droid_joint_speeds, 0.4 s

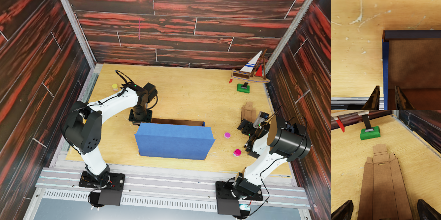R joints -23 104 16 61 -10 4, 348 -423 37, 87 -19 -45, -28 -95 -13, 91. L joints -30 98 73 -67 2 -30, 256 151 98, -5 -1 -100, 0 -100 1, 22. Camera -159 16 883, 55 3 -84, 7 -100 1

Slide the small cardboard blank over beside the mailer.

[0.00, 0.24, 0.02, 0.20, -0.01, 0.02, 0.00, 0.00, 0.00, 0.00, 0.00, 0.00, 0.00, 0.75]
